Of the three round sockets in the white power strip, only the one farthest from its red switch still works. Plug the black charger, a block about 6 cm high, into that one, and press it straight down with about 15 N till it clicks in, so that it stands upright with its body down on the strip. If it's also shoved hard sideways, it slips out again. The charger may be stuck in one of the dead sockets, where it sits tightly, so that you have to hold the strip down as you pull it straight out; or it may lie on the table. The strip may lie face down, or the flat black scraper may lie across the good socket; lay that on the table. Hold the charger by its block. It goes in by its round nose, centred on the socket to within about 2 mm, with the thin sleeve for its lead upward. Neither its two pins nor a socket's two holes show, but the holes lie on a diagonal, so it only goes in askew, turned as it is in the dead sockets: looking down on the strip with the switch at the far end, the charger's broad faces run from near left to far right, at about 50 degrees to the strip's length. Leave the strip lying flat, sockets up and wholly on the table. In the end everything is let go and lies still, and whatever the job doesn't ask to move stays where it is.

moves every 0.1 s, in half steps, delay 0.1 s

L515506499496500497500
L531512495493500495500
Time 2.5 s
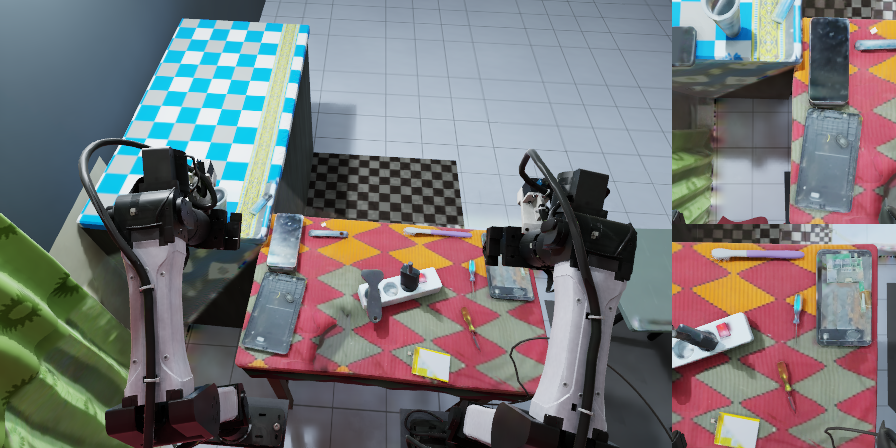C557 R577658344503588547600500493092 L441658351502588547600500495092

L571530490486500489494
L602544484477498485494
L627554480471494483492
L635558478468488485495
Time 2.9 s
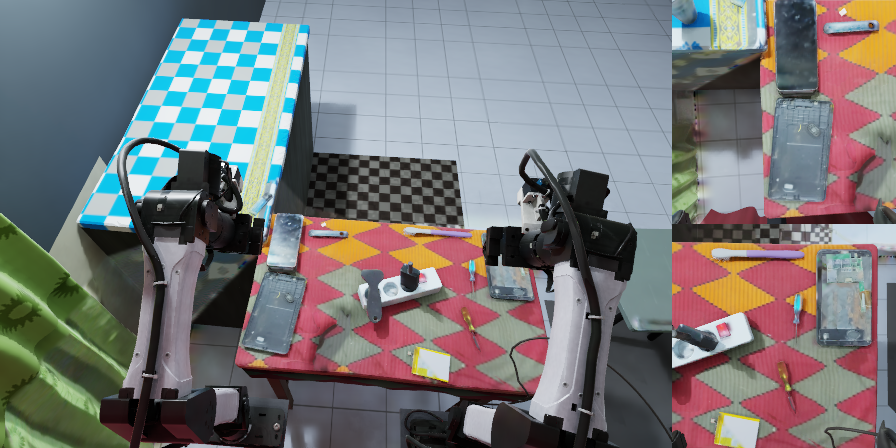C557 R577658344503588547600500493092 L458664349511592538599493488085

L638560479466484490493
L638562479466480495495
L636562480467478501492
L636558480470478507494
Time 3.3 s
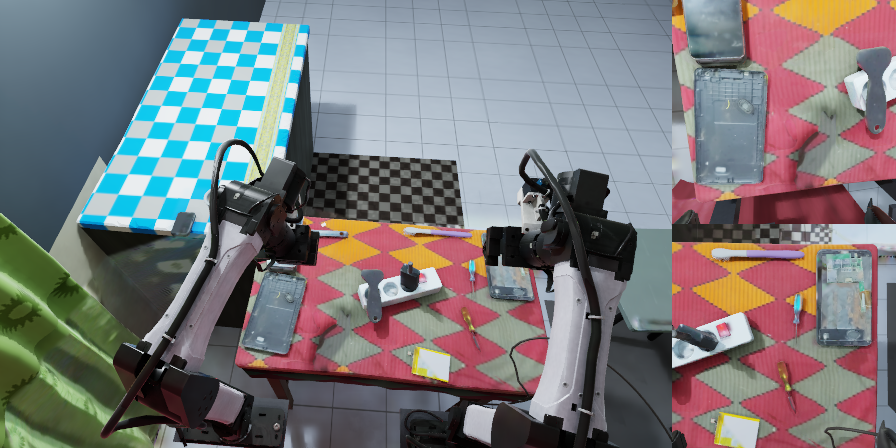C557 R577658344503588547600500493092 L484675345514597518599488489075

L639550485476478510493
L642542488481480512495
L637544491487480514493
L633550493488482515495
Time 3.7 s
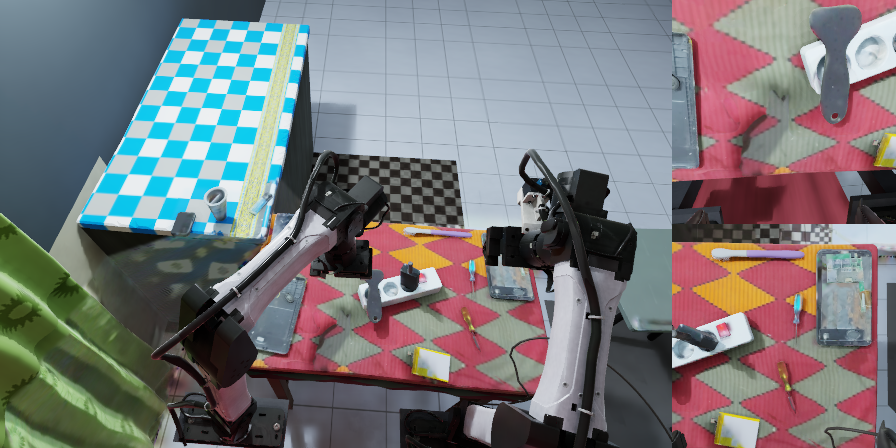C557 R577658344503588547600500493092 L509686341506600503600494494066

L595560497493482513500
L561568500499484507500
L527550504504488503500
L506538504502492504500
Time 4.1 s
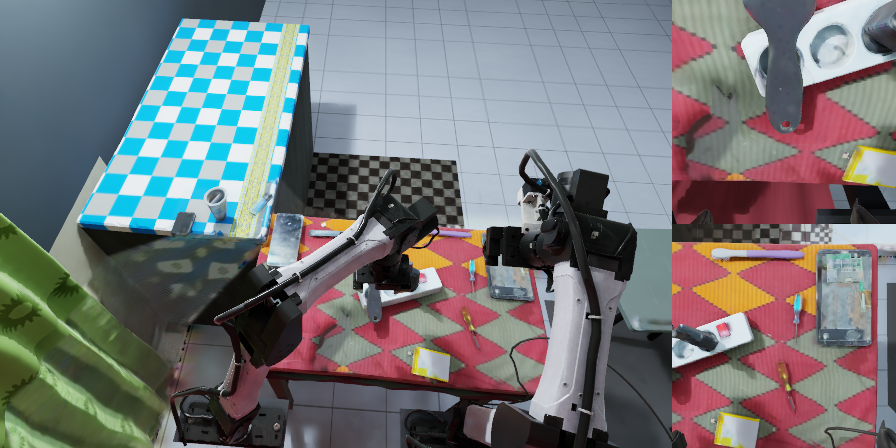C557 R577658344503588547600500493092 L522697340501600499600499499064

L499526503502494504500
L499516503
L498508501
hold
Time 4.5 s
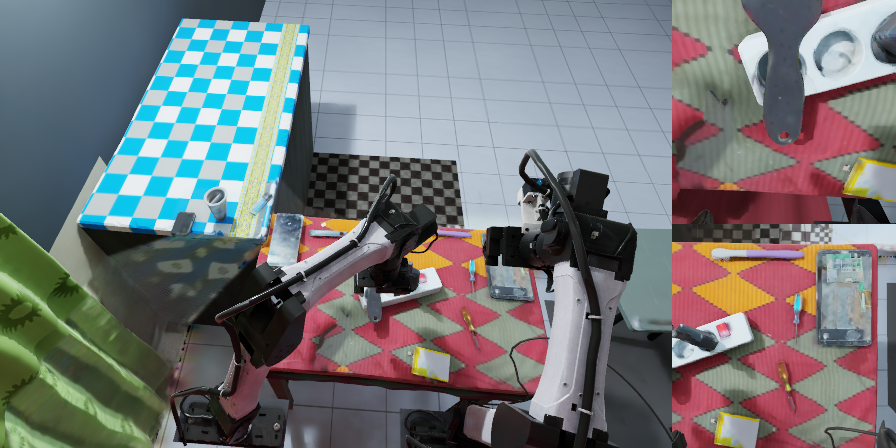C557 R577658344503588547600500493092 L521700340500600498600500501064

hold
hold
hold
hold
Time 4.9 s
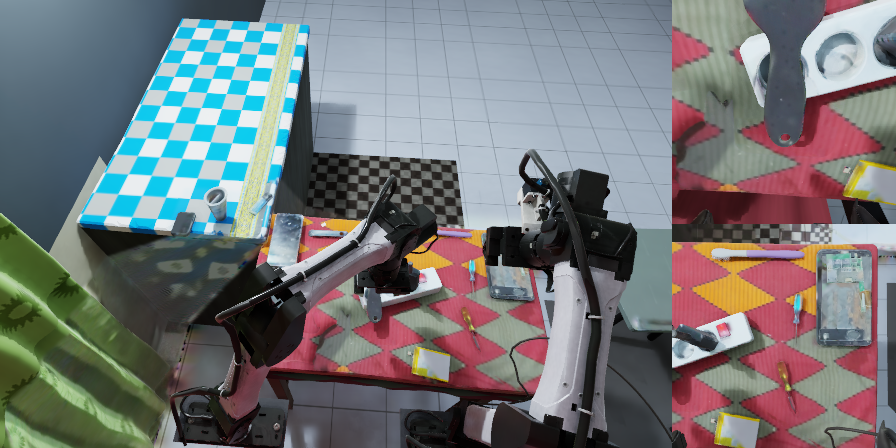C557 R577658344503588547600500493092 L521700340500600499600500502064

hold
hold
hold
L502518499
L501538497500502500500
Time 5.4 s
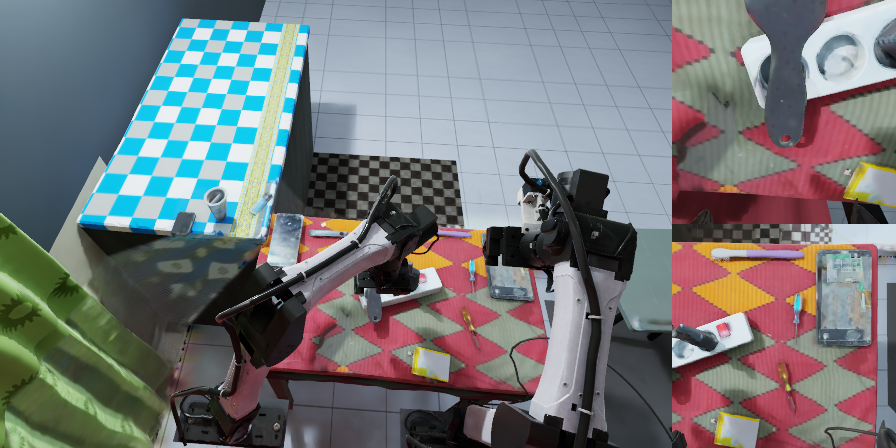C557 R577658344503588547600500493092 L522701341500600500600500502064

L499560494
L498566492499504503500
L496544493
L495538494
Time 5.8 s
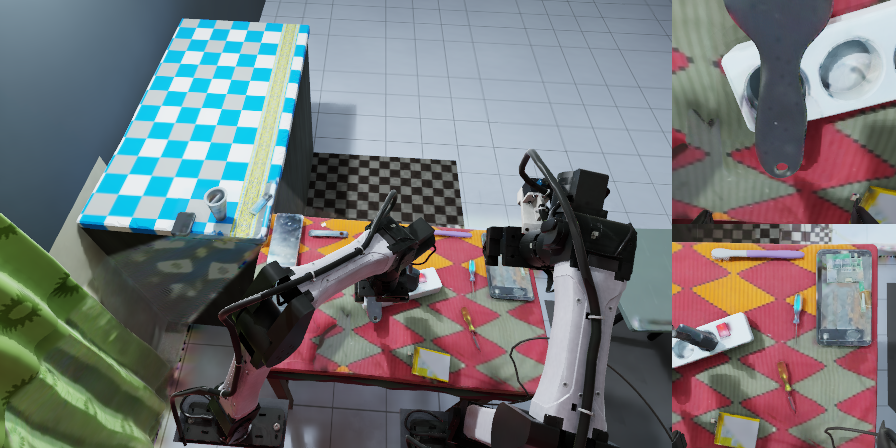C557 R577658344503588547600500493092 L522711340499600499600501501064

L499540498
L496542497
L498534496
L496530497
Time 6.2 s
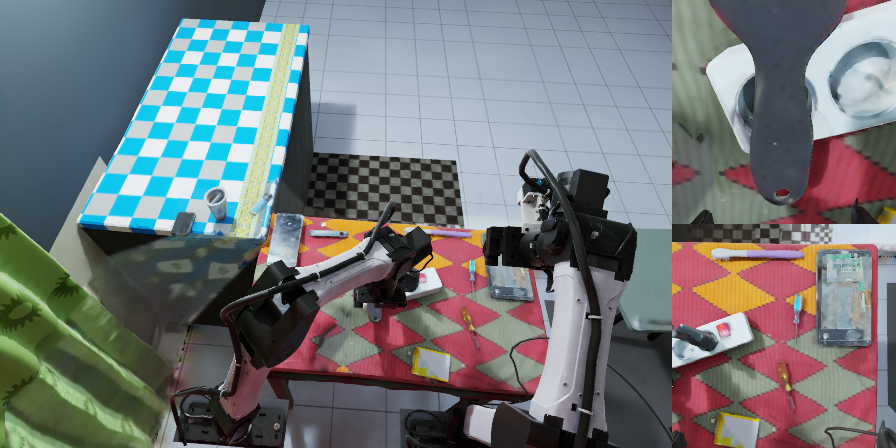C557 R577658344503588547600500493092 L522717340500600500600500501064

L498528496
L496528497
L496526497
L497526499
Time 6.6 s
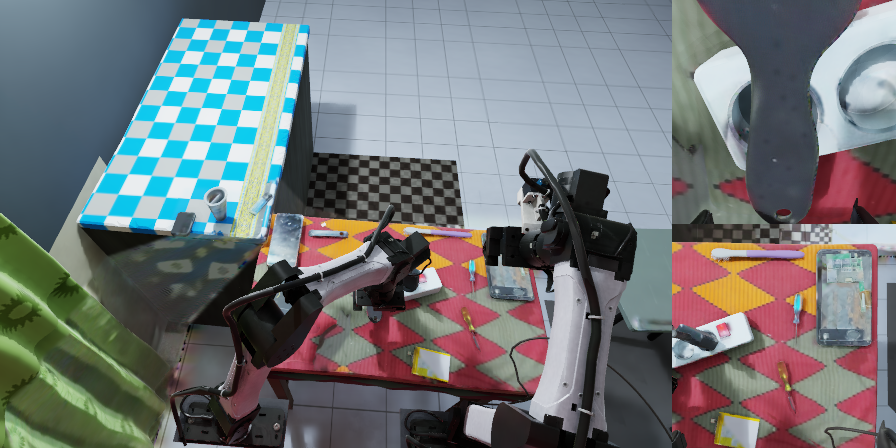C557 R577658344503588547600500493092 L522721339500600500600500501064

L499524498
L499522498
L496516497
L497512499
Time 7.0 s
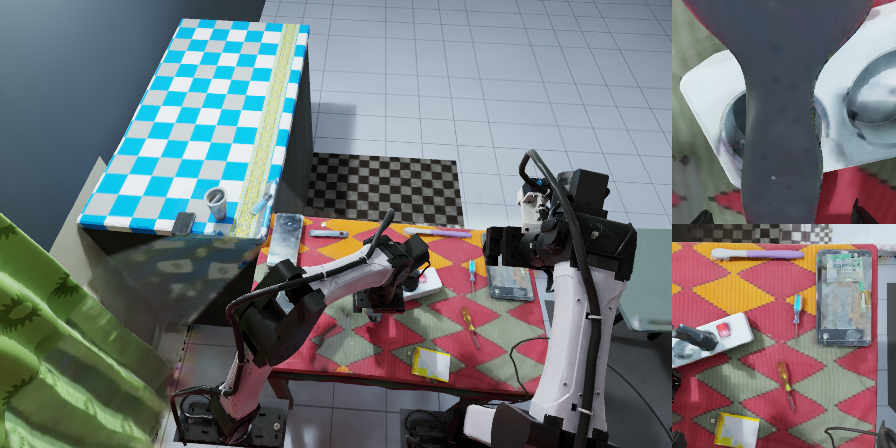C557 R577658344503588547600500493092 L522723339499600500600501501064

L497508499
L500508500
L500508500
L500508500
L500506500
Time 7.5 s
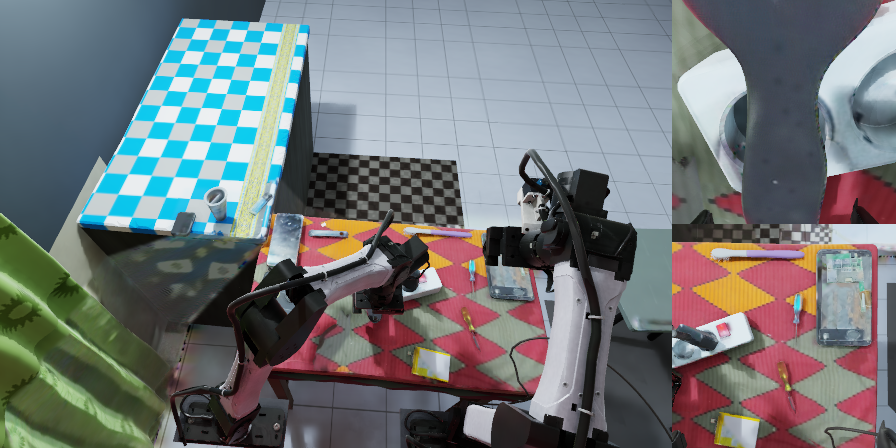C557 R577658344503588547600500493092 L521724339499600500600501501064

hold
hold
hold
L500500500499502498462
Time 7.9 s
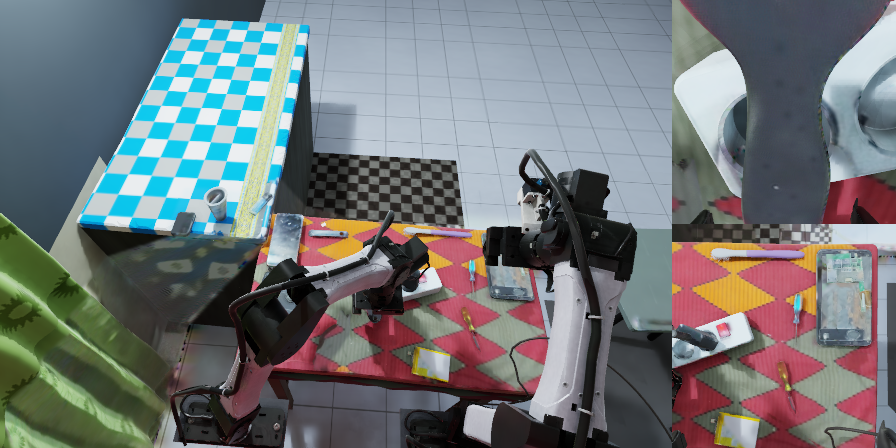C557 R577658344503588547600500493092 L521724339498600499600502501064

L500500500499502498462
L500498500500502500483
L499498498500500500492
L500498500500500500492
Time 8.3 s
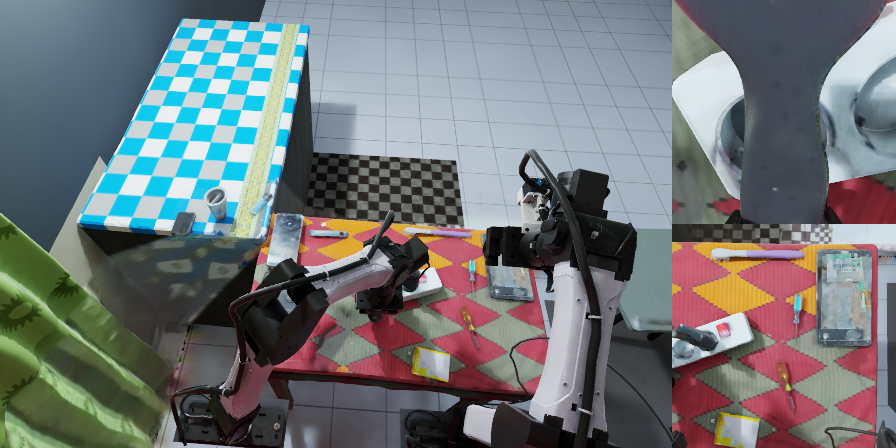C557 R577658344503588547600500493092 L522724339499600500600501500036

L500498500500500500492
L499500498
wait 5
L497484499
L498468501
L466456508
L434446520
L397450528504498494490
L371460534504498494490
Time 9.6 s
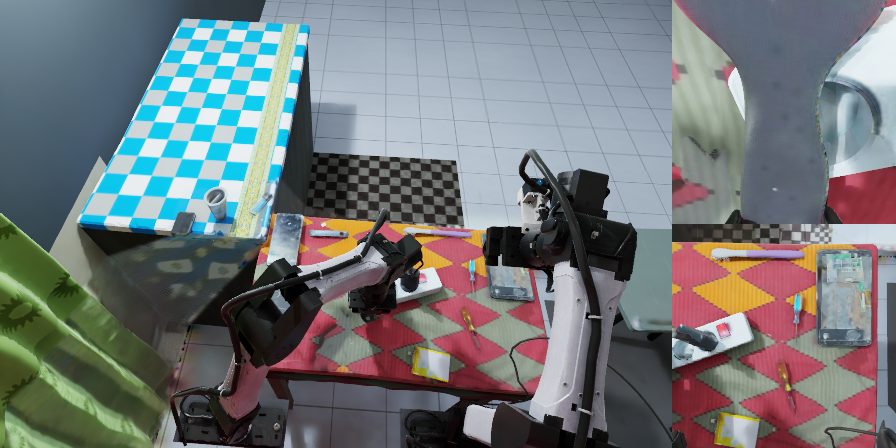C557 R577658344503588547600500493092 L512721340497600498600503501036

L396494526504500494490
L431522519504504494490
L469528509504506495490
L487520505503506496490
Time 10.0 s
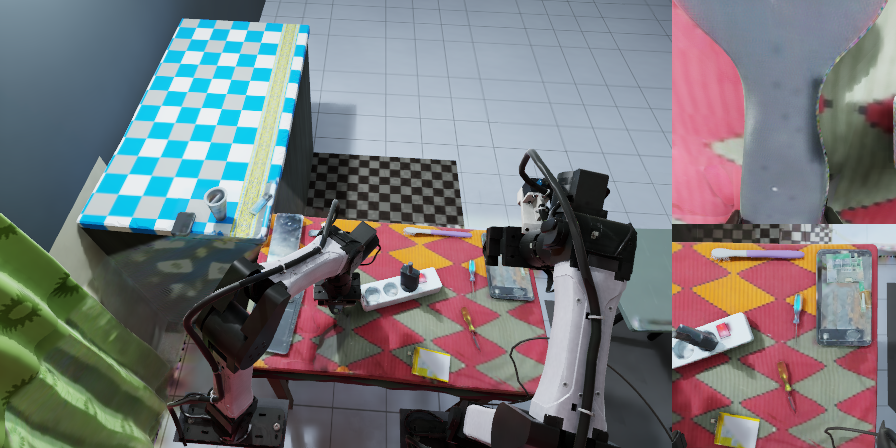C557 R577658344503588547600500493092 L497725342497600497600503502036

L496502506504502495490
L497494508
L497490508
L500488509
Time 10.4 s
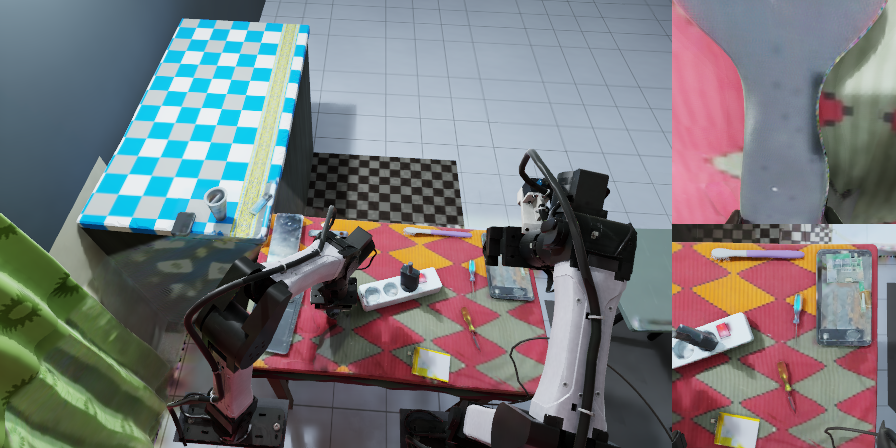C557 R577658344503588547600500493092 L497727342497600498600503500036

L501488511
L501488511
L500488509
L502488508
L503488505
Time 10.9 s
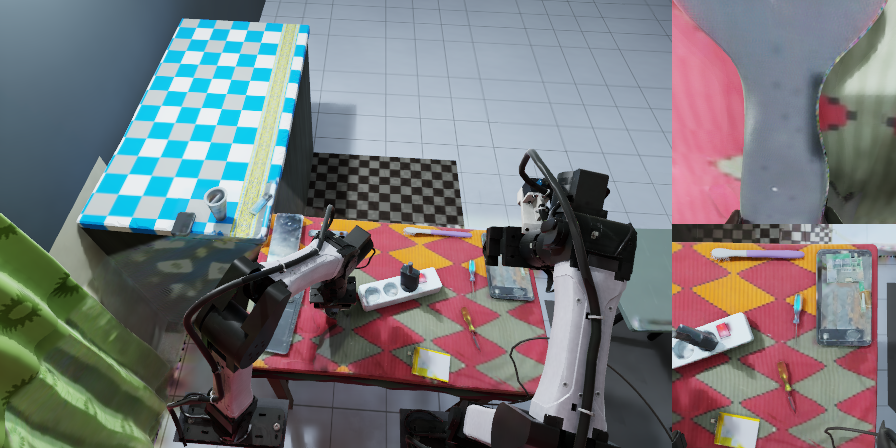C557 R577658344503588547600500493092 L496726343498600498600502501036

L504492503
L504496503
hold
hold
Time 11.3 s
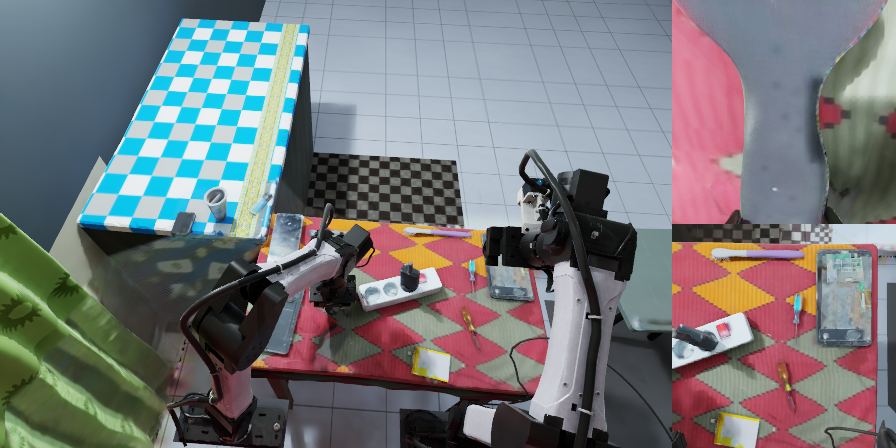C557 R577658344503588547600500493092 L497725343499600499600501501036

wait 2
L503506501
L501512502
L499514498
L495520494
L493526490495500503490
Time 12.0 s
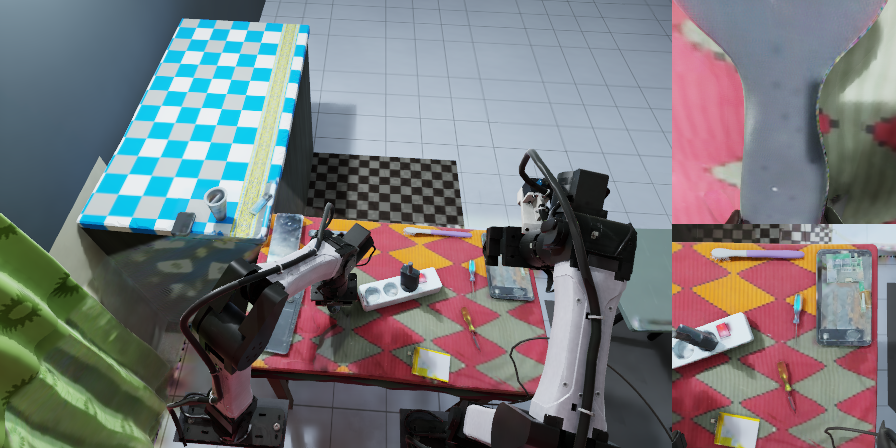C557 R577658344503588547600500493092 L498726345501600502600499501036

L492532488493500504490
L491534487494500505490
L488532486492500506490
L487530484492500506490
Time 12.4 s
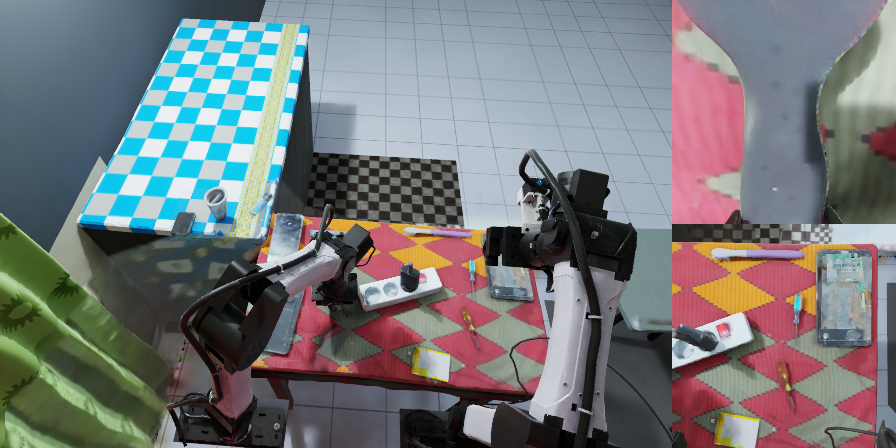C557 R577658344503588547600500493092 L498727345502600503600498501036

L490528485492500506490
L490526485490500507490
L488526486492500506490
L490524485492500506490
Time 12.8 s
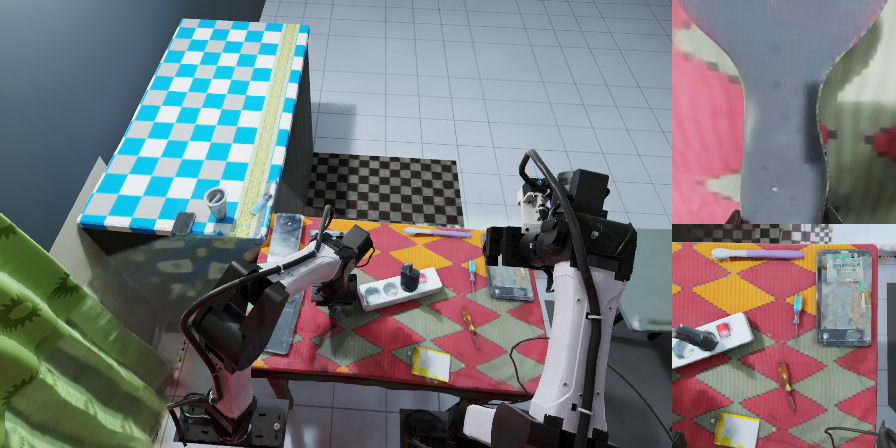C557 R577658344503588547600500493092 L498727345501600503600499501036

L491522487492500506490
L494516492496500505490
L497508495
L498502496
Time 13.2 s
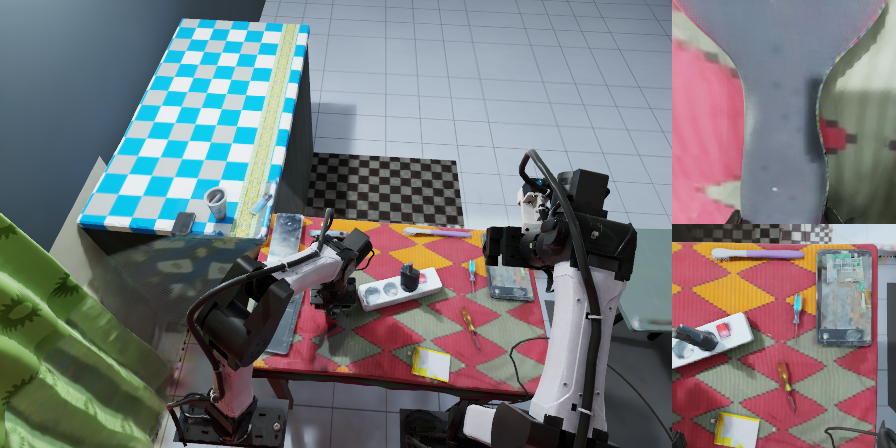C557 R577658344503588547600500493092 L497730344499600500600501501036

hold
L502500499498500501516
L502500499498500501516
L502500499500500500511
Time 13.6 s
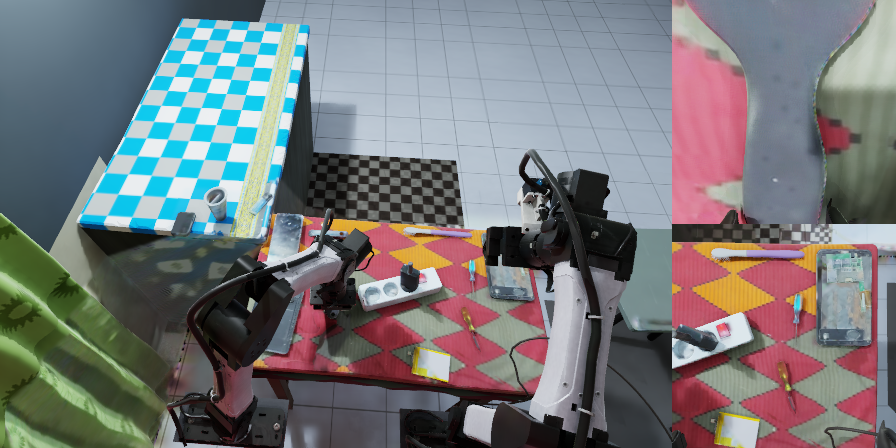C557 R577658344503588547600500493092 L497730343499600499600501501050

L503496501
L501496502
hold
L501496502
L503496501
L503486501
L501474502
L503446505
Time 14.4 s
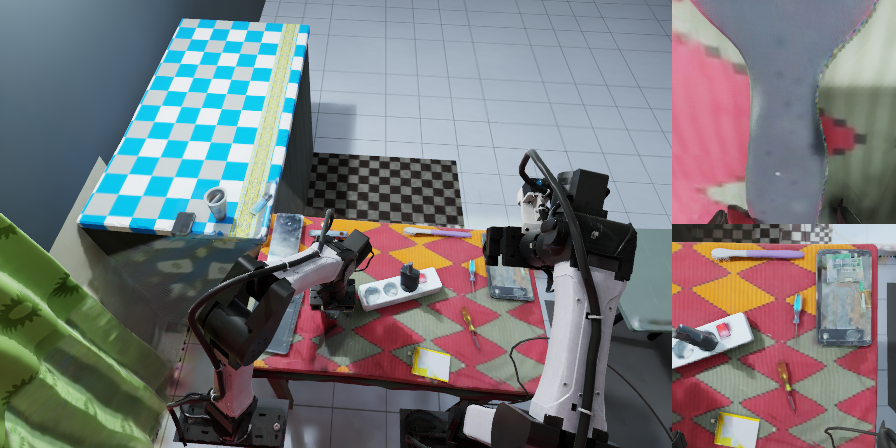C557 R577658344503588547600500493092 L496730342497600497600503501050

L509416513504500495500
L514404520509500491500
L515404521512500489500
L513426516512500492500
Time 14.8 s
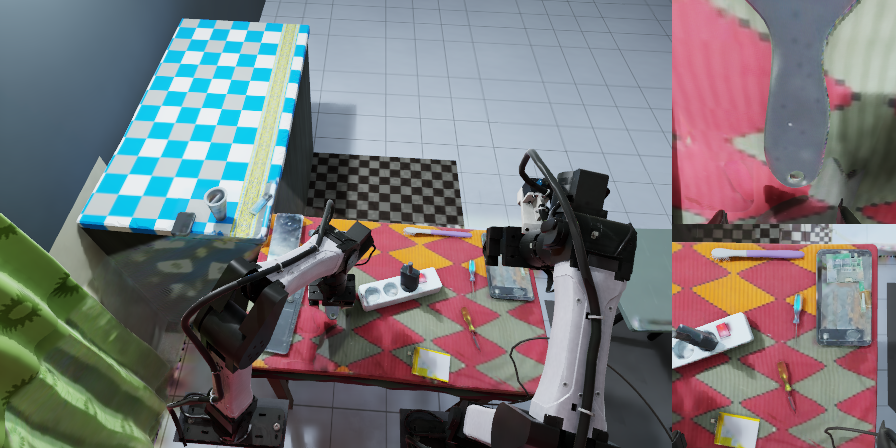C557 R577658344503588547600500493092 L496720342496600496600504501050

L510444515510500493500
L508462512508500494500
L507470510508500494500
L507474510508500494500
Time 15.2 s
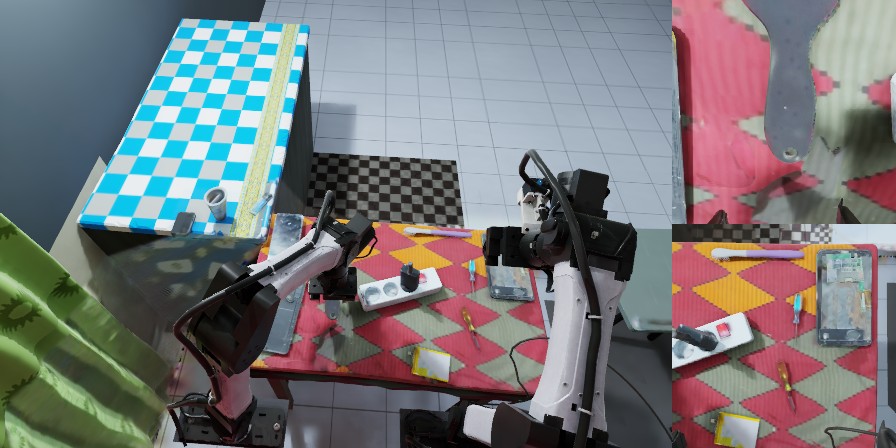C557 R577658344503588547600500493092 L496716343497600497600503501050

L507474510508500494500
L507474510508500494500
L507474510508500494500
L505478509507500496500
L503488505
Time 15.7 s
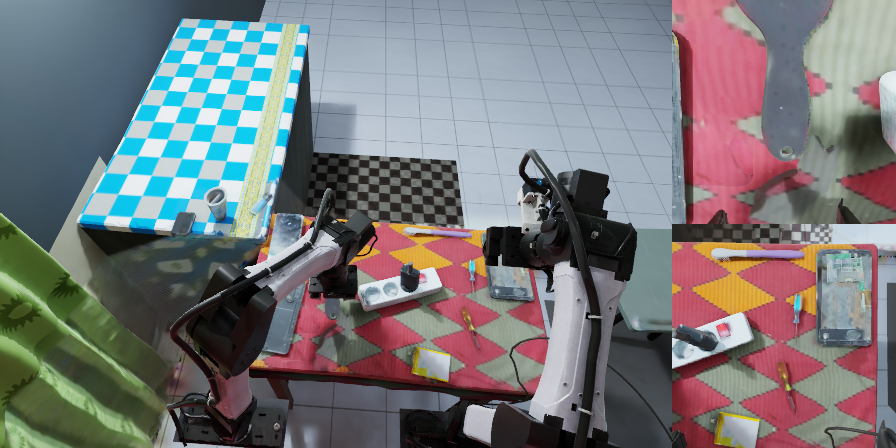C557 R577658344503588547600500493092 L497713344499600500600501501050

hold
hold
hold
R496508505496506506500 L500484500
R490518507495510512500 L500468500
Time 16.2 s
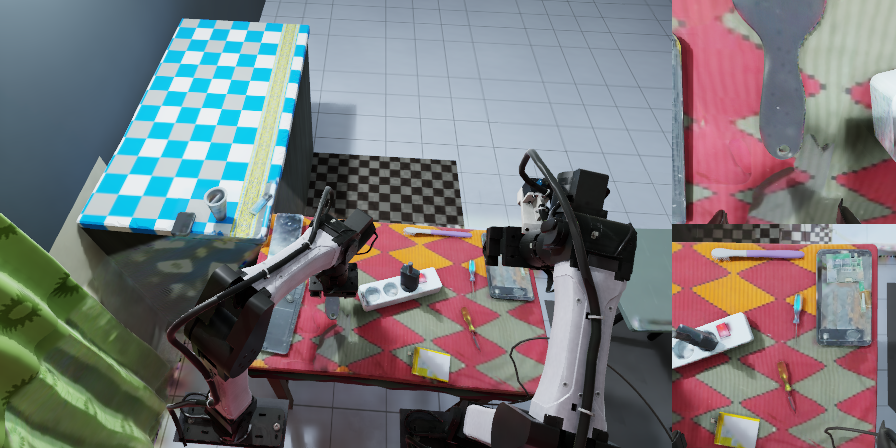C557 R577658344503588547600500492092 L497712344499600499600501501050

R480544517484524526500 L504426503501502497500
R468564525477536539500 L507392505
R456582533469550549500 L554390522520518486507
R451588536465560554500 L598408533535532476507
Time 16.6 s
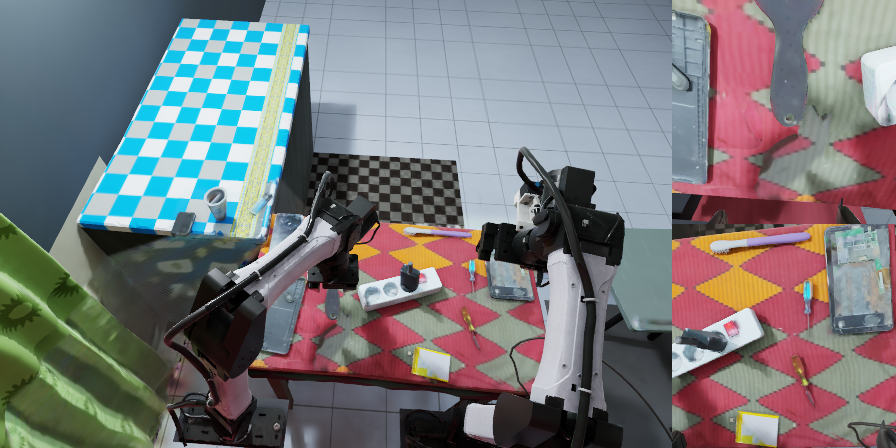C557 R575667347497593536597512477092 L498696345500600501600500501054

R448586538462566553500 L631450532542548472511
R448586540458570550500 L649476536547556469508
R448584538456572545495 L645498534546558472511
R448584538452572542495 L638510533546556476508
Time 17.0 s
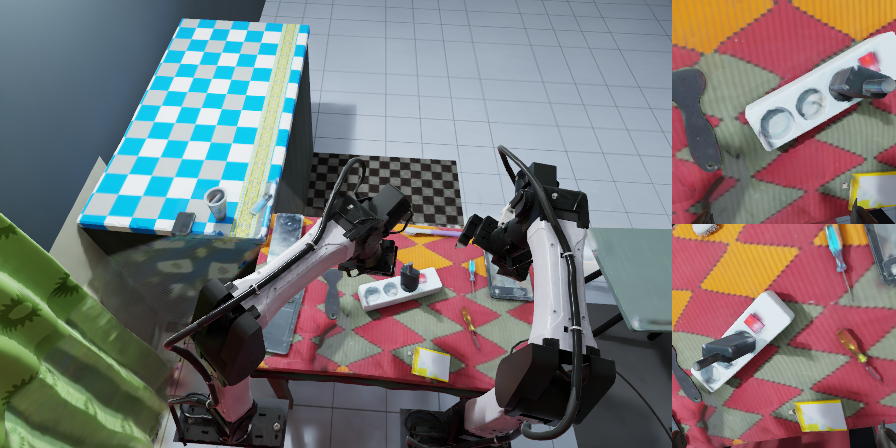C557 R568682352483597517579524443090 L524686352527592527594480472068

R447582536449574537500 L595554519531542491506
R448582538449574533500 L558594508518530504500
R448580540448572526500 L521608503505516513500
R448580542450572521500 L505600502497510515500
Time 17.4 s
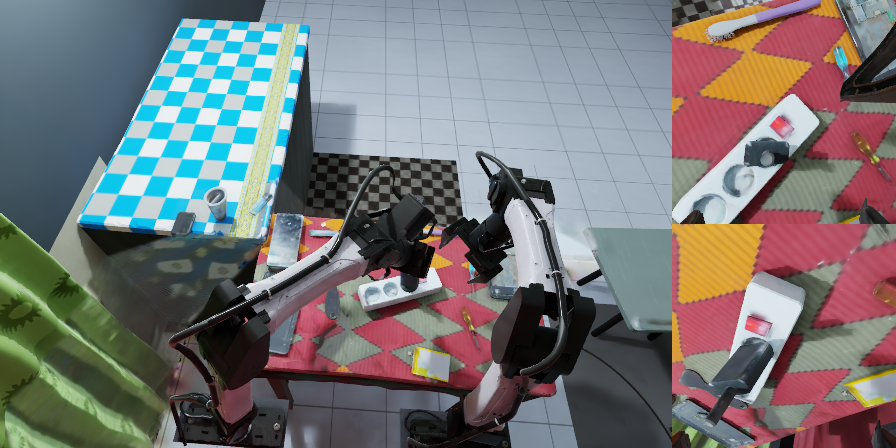C557 R561698356470595495550511414087 L539689356543583537585478452073

R454576537463556515500 L497574499496506513500
R461572529478540509500 L497556499497504511500
R471552515489524505500 L496550497497502511500
R477542498489514505500 L496550497497502511500
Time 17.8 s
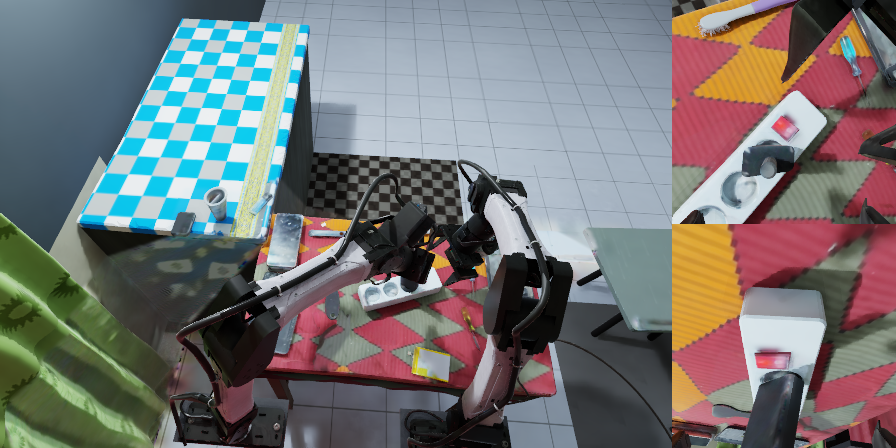C557 R556710362464593490529501404087 L539692356542583536584479451073

R484526495491508505500 L496548497497502511500
R487516497495504503500 L495550498497502511500
R488510499 L495542498496502509500
R488508499 L497524499498502505500
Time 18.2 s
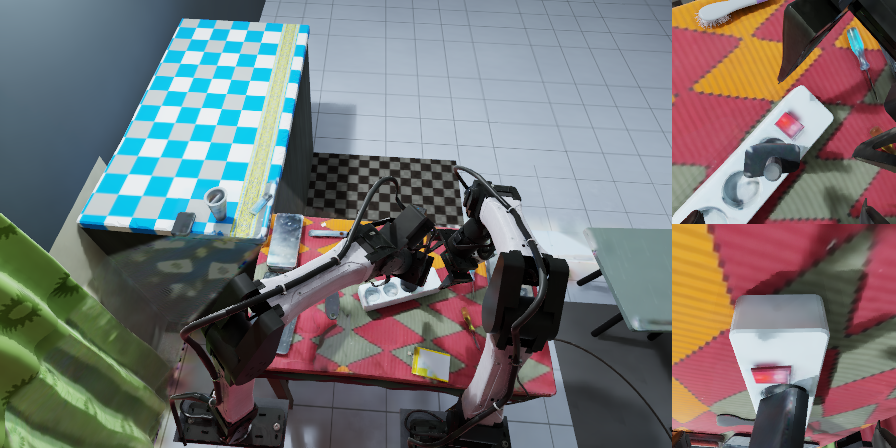C557 R555713361463592489526498403087 L538698355539585534585481450073

R490508498 L500508500
R491508500
R493508499
R496506500
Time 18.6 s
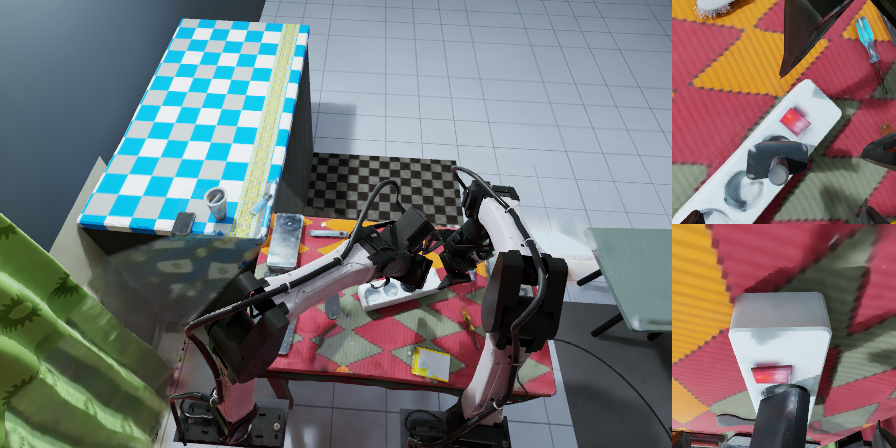C557 R555713361463592488526498403087 L538699356539586534585482450073

R497504499
hold
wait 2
R497510499 L503518501500498500500
R494520501 L503538501
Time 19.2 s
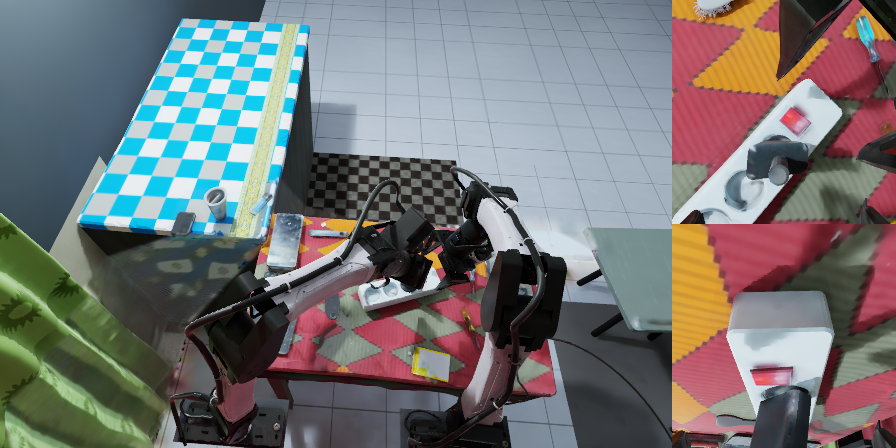C557 R554714361462592488526498403087 L539699356539585535584482450073

R490536498498498501500 L507568505499496503500
R487546496 L513588512497494504500
R487550493 L514584515496494505495
R487548493 L512568514495494503495
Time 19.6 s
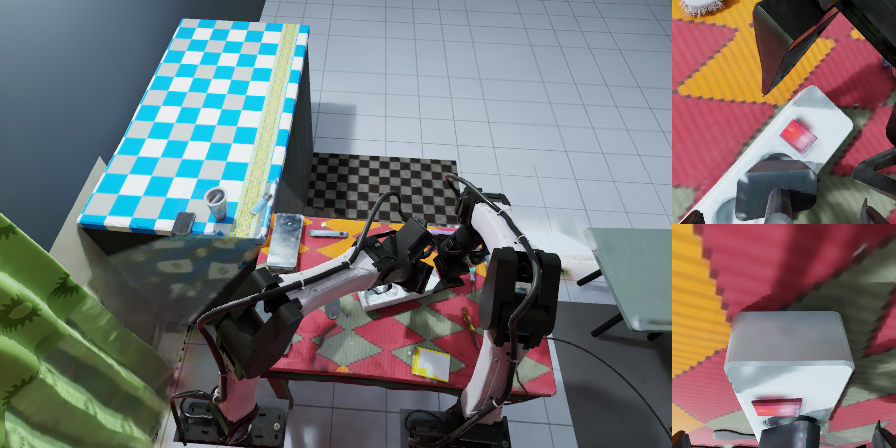C557 R552722361462592488527498404087 L541711358538585535585483450071

R491538496 L511540512
R493530495 L507524510
R495520496 L501514506
R496512497 L500508504
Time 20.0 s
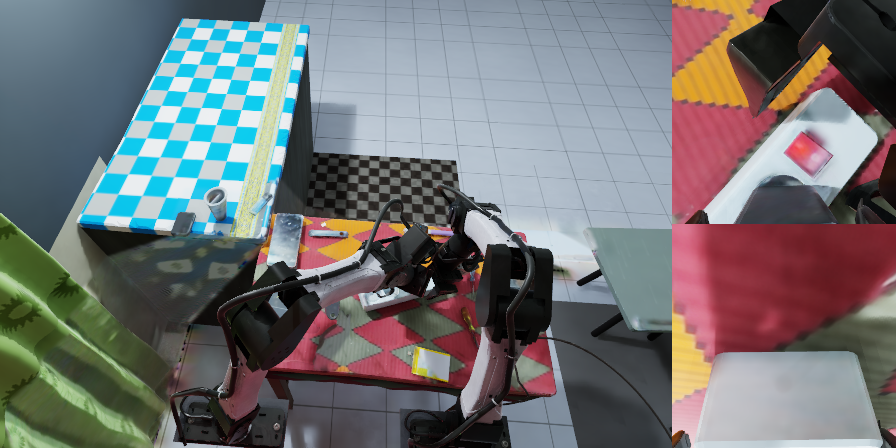C557 R551728360462592487527498404087 L543716359538586535585483450069

R499506498 L499504503
L499504503
L499504503
L499504503
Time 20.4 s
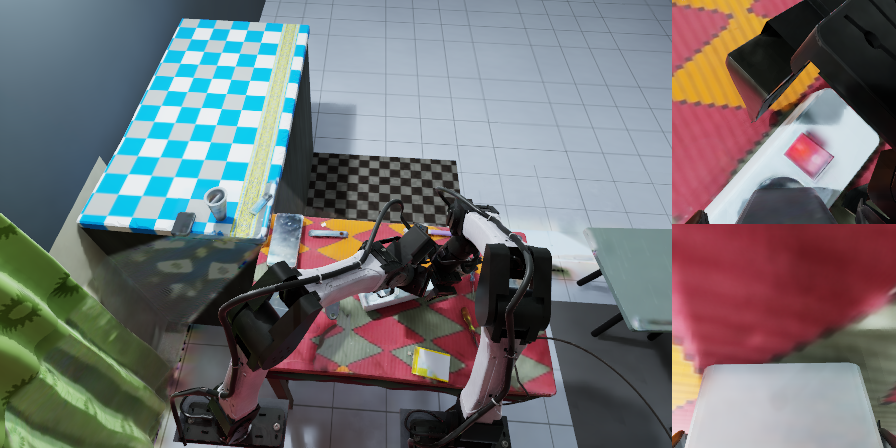C557 R551728360462592487527497404087 L543716359538586535585483450069

L499504503
hold
hold
L499498503
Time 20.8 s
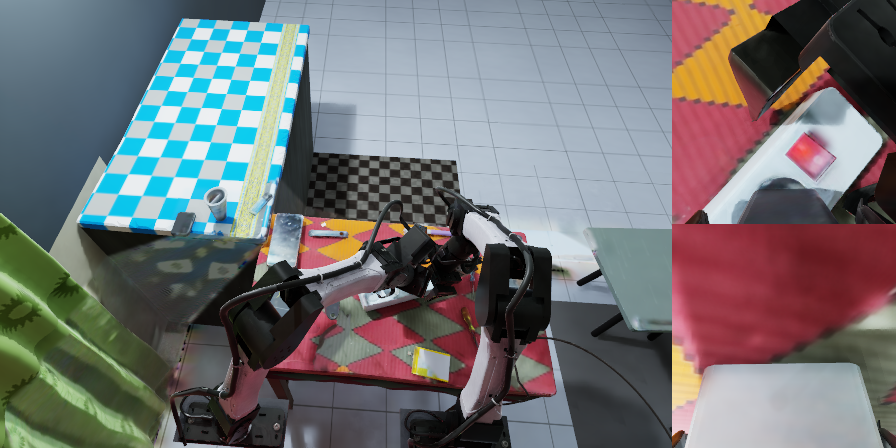C557 R551728360462592487527497404087 L543717359538586535586482452069

hold
hold
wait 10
R500500500500498500460 L501498502500502500460
R500500500500498500460 L501498502500500500460
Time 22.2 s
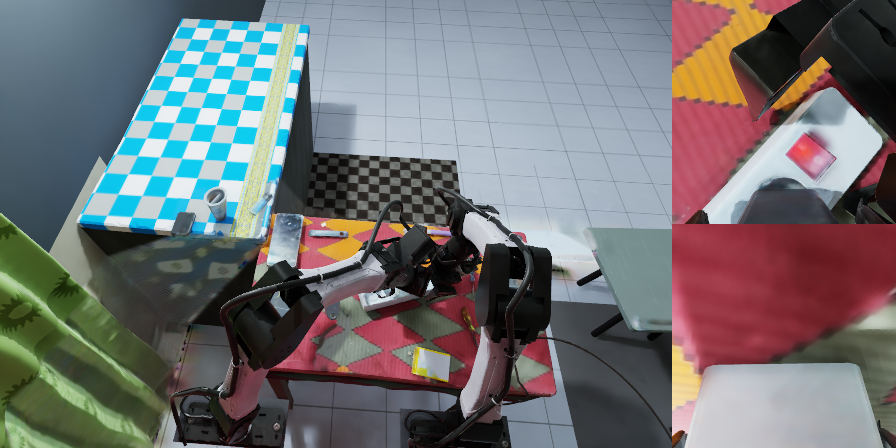C557 R551728360462592487527497404067 L543717359538586535586482452048

R500500500500498500478 L503498501500500500479
R500500500500498500487 L504498498500500500486
R500500500500498500487 L502498499500500500487
R500500500500498500487 L501498502500500500487
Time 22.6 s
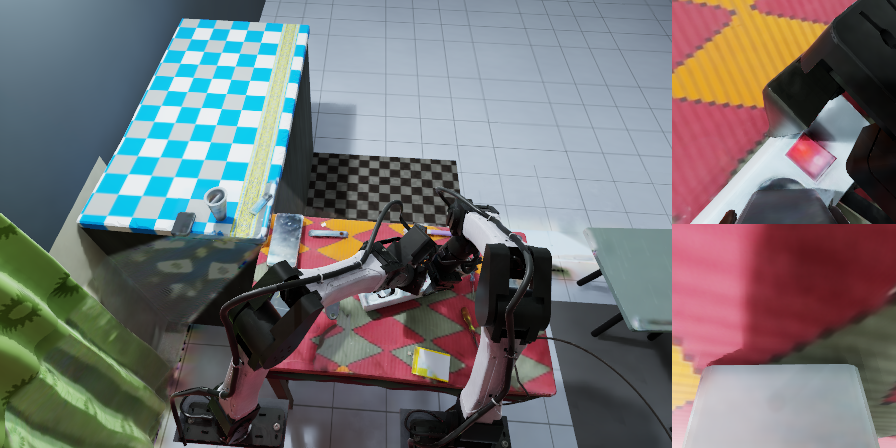C557 R551728360462592487527497404058 L543717359537586535586482452041

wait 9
R509518495496498493490
R520534490493498486490
R529552474486496480490
R536572461478494475490
R543584451474494471490
R549598441469492466490
R549596441469494466490 L510478506505500493490
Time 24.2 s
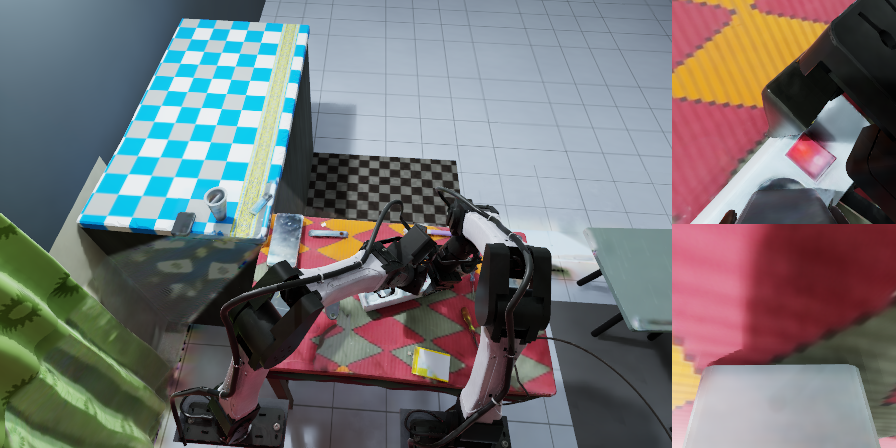C557 R551729360462592487528498404058 L543717359537586535586482452041

R548590444469494466490 L517458511510500488490
R550590443469494466490 L523434518514500484490
R548590444472494467490 L529408526518500477490
R548590444472494467490 L532390527519500477490
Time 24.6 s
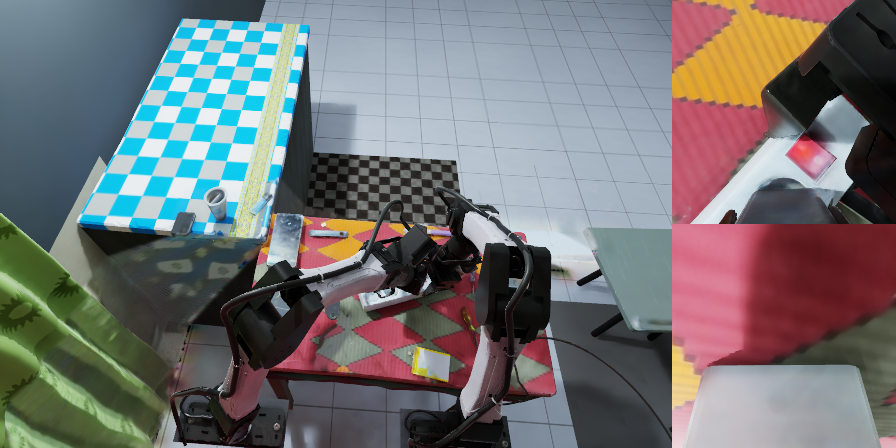C557 R551729360462591486528497404058 L543717359537586535586482452041

R550590443471494465490 L534374527522500473490
R550590443471494465490 L523394519515500481490
R548590444472494467490 L513414512508500489490
R548590444472494467490 L505436504504500495490
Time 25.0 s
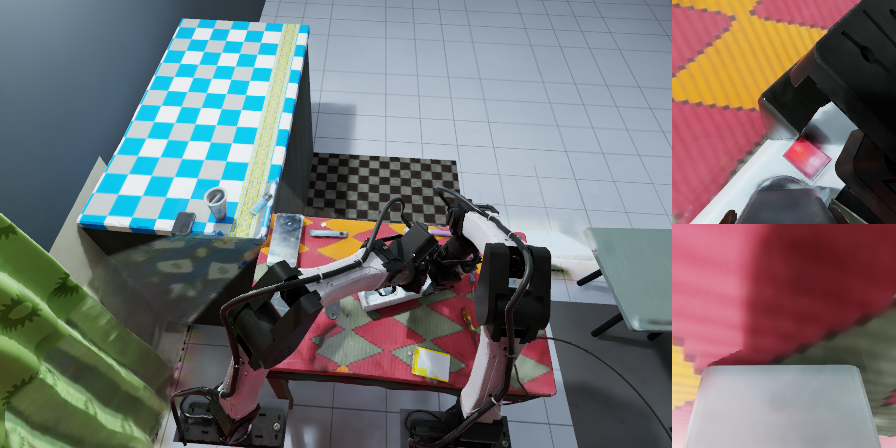C557 R551729360462591486528497404058 L545711361539584537586482452041

R550590443471496465490 L486482487496502505490
R550590443471496465490 L489488488
R550590443471496465490 L494488492
R548590444471496465490 L498484496
